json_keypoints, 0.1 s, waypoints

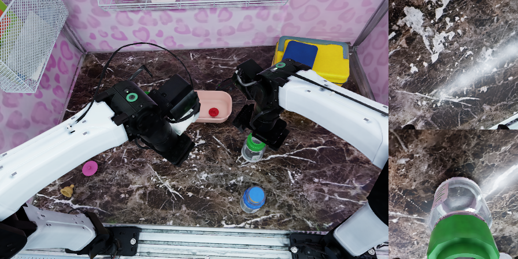R 271 -124 119, 0 0 -100, -58 -81 0, 82. L 211 92 171, 11 -10 -99, -57 -82 2, 61. Camera -4 -8 699, 46 9 -88, 4 -100 -8
{"right": {"points": [271.0, -124.5, 239.4, 300.5, -82.8, 119.6, 241.1, -165.3, 119.3]}, "left": {"points": [197.6, 103.9, 289.7, 187.9, 58.3, 172.0, 233.7, 124.9, 170.1]}}

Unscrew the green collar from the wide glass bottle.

{"right": {"points": [270.7, -125.0, 223.5, 298.4, -84.7, 102.7, 237.5, -166.4, 104.4]}, "left": {"points": [198.1, 103.4, 290.0, 187.7, 58.2, 172.0, 234.3, 125.3, 170.5]}}
